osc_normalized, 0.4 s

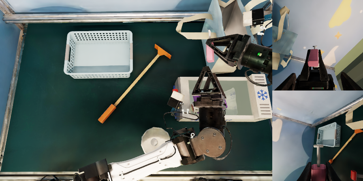R 432 -211 365, 54 75 -37, 12 -51 -85, 24. L 343 -196 356, 99 -2 15, -12 50 86, 78. Camera 150 -1 853, 29 1 -96, 0 -100 -1

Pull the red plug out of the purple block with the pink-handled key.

[-0.137, 0.039, -0.021, 0.000, 0.021, 0.000, 1.00, 0.000, -0.001, 0.000, 0.000, 0.000, 0.000, -0.70]
